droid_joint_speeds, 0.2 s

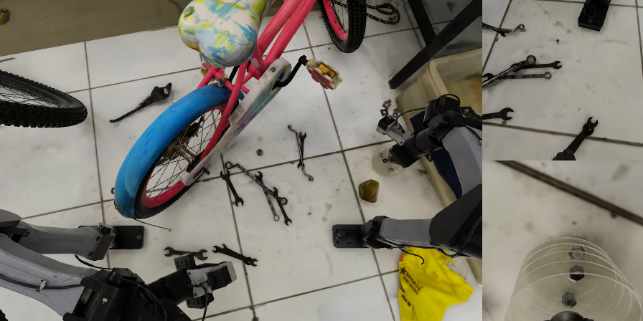R joints -21 90 60 -61 1 -56, 237 -478 73, -4 1 -100, 57 -82 -3, 21. L joints -113 73 66 -40 -31 -30, -47 38 244, 27 -73 -63, -94 -33 -1, 0. Camera 51 1 874, 21 -1 -98, 0 -100 1

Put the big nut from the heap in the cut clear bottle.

[0.00, 0.04, -0.10, 0.15, 0.02, 0.01, 0.88, 0.00, 0.00, 0.00, 0.00, 0.00, 0.00, 1.00]
